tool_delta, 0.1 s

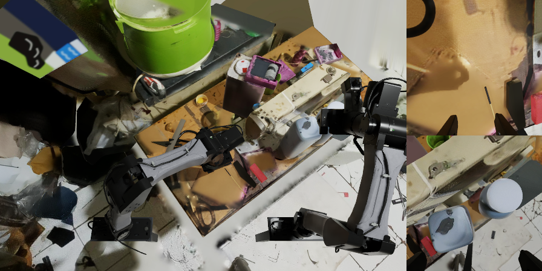R 385 741 352, 0 86 51, 100 0 -1, 92. L 57 979 292, 15 99 8, 92 -17 35, 39. Camera 1054, 0 93 38, 100 -1 0

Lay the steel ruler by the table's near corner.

R500500500 L548469476478504539501
